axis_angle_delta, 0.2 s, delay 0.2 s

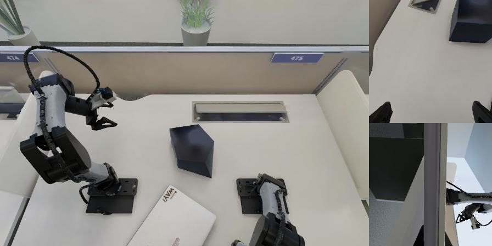R -249 15 28, 24 97 -9, -3 9 100, 14. L 231 296 214, 22 -63 -75, -94 -34 1, 93. Camera -179 8 831, 52 0 -86, 0 -100 0

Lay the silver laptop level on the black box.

right position: 0.0 0.7 3.8; rotation: 0.98 -0.05 0.19 3.9; gripper: 0.0
left position: 0.0 0.0 0.0
